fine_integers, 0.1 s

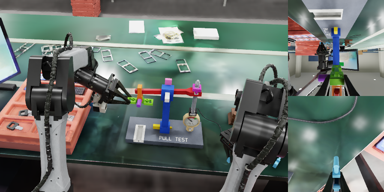R 265 -279 41, -5 5 -100, -82 -57 2, 9. L 387 79 161, -1 -86 -51, 100 -1 0, 24. Camera -262 -45 730, 76 8 -64, 10 -99 0
26463,-27933,4129,-27623,14531,1081,941,38703,7895,16108,16067,15817,-9112,2387

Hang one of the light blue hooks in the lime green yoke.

26461,-27617,6706,-28417,14032,-1032,0,38706,7897,16119,16068,15812,-9108,0
